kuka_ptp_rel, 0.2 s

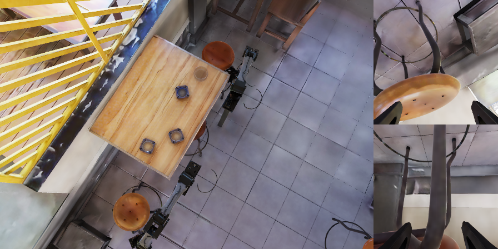R joints -81 187 77 32 -45 106, 166 -584 -354, 72 -5 -69, 6 100 -1, 68. L joints 87 169 114 -28 27 -62, 104 800 -223, 46 8 -88, 48 82 32, 91. Camera -44 398 1789, 12 -21 -97, -86 -50 0

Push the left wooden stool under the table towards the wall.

R: PTP_REL {A1 -0.29, A2 -0.59, A3 -0.02, A4 -1.23, A5 -0.09, A6 -0.68}
R: GRIP(92.0)
L: GRIP(91.8)
